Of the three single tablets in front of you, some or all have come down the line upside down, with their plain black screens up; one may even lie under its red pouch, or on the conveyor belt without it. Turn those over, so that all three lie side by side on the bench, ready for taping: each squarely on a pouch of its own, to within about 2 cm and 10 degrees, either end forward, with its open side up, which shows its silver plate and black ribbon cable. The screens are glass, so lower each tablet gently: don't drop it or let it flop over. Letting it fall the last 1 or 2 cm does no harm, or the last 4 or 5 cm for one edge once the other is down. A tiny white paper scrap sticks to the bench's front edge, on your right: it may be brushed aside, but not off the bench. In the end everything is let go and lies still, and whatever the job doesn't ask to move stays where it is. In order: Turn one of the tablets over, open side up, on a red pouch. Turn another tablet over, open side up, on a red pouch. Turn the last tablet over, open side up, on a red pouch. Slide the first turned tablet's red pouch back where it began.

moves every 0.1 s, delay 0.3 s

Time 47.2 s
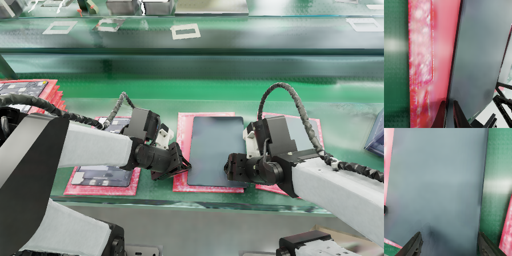C550 R527638325470584546595532502066 L495641330562575523575435509011

R443430511509495528500 L500502496499504501500
R439435512511495528500 L498503495499503502500
R450439518513500524500 L497505495499503503500
R466441530517507519500 L496507494498503503500
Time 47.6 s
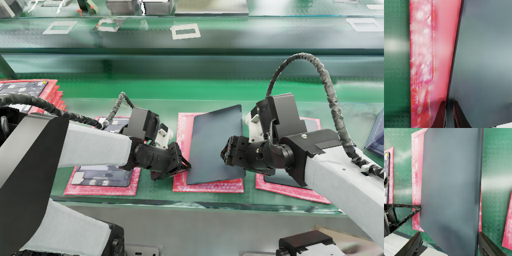C550 R524622325464581546591542496066 L495641330562575523575435509011

R473440538520510516500 L495507493498503504500
R481444540521511513500 L496507494498502504500
R486447540522510511500 L496507495498501504500
R493452540522510508500 L486496506498501504500
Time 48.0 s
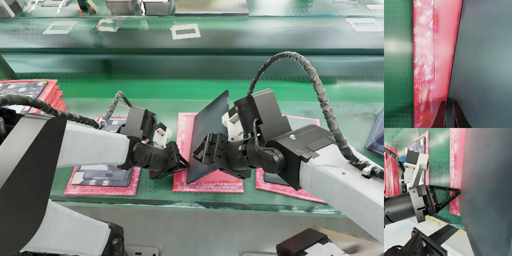C550 R506615319442573536578563499067 L494640330563574523575434508011

R497455540522510506500 L476485516498502505500
R500457540522510504500 L473459530498502510500
R503460540522510503500 L476434538500502514500
R504461540522510503500 L484420536500503520500
